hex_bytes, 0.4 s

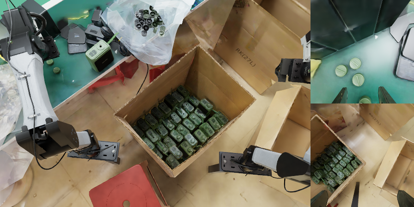R 440 611 327, 6 88 47, 100 -2 -9, 92. L -389 654 428, -27 84 47, 91 5 42, 42. Camera 1487, 0 94 34, 100 0 0

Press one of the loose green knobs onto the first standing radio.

8008008008008008000007897BC90A95686658B8B3
